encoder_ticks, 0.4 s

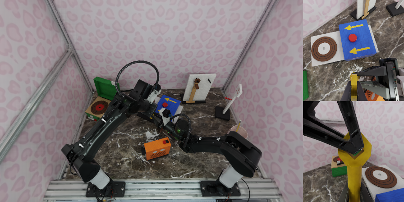R joints 46 96 41 61 -4 0, 323 51 237, 64 77 9, 77 -64 0, 17. L joints -38 91 105 -63 -1 2, 324 57 310, 51 -39 -77, -63 -77 -3, 8. Camera -111 64 887, 64 -1 -77, -1 -100 0
2571,3140,2516,2737,2006,2043,17,1613,3085,3238,1329,2035,2075,8

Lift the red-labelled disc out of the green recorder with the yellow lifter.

2571,3140,2516,2737,2006,2043,44,1614,3082,3239,1329,2043,2077,0
